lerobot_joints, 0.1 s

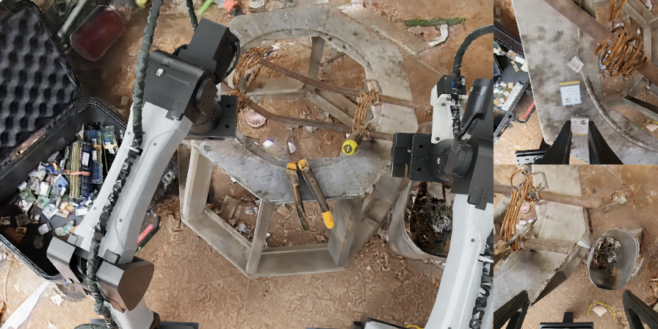R joints -14 77 99 -84 -7 -11, 276 -256 410, 48 0 -88, -2 -100 -1, 93. L joints -22 101 118 -92 0 -20, 327 78 374, 25 -10 -96, -4 -100 9, 18. Camera -45 7 1096, 39 2 -92, 4 -100 0
{"right_j1.pos": -13.7, "right_j2.pos": 77.3, "right_j3.pos": 99.3, "right_j4.pos": -84.2, "right_j5.pos": -6.7, "right_j6.pos": -10.9, "right_grip.pos": 100, "left_j1.pos": -22.2, "left_j2.pos": 101.0, "left_j3.pos": 118.2, "left_j4.pos": -91.5, "left_j5.pos": -0.5, "left_j6.pos": -20.3, "left_grip.pos": 19}

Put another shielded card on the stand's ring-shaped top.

{"right_j1.pos": -13.7, "right_j2.pos": 77.3, "right_j3.pos": 99.3, "right_j4.pos": -84.2, "right_j5.pos": -6.7, "right_j6.pos": -10.9, "right_grip.pos": 100, "left_j1.pos": -22.3, "left_j2.pos": 100.9, "left_j3.pos": 118.6, "left_j4.pos": -91.5, "left_j5.pos": -0.5, "left_j6.pos": -20.2, "left_grip.pos": 16}
